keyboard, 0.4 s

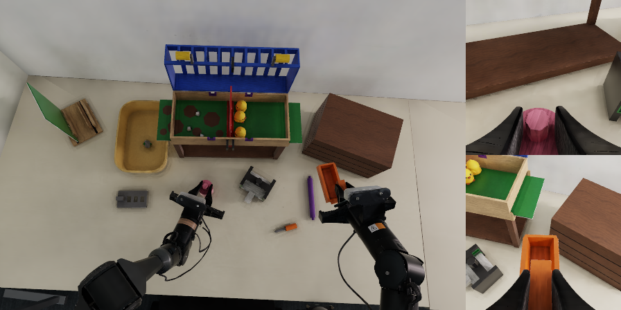R 280 705 123, -15 64 75, 98 0 19, 16. L -50 925 166, 32 42 85, 93 1 -36, 24. Camera 1002, 3 96 28, 100 -3 0

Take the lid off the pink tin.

R> x16 L> x16
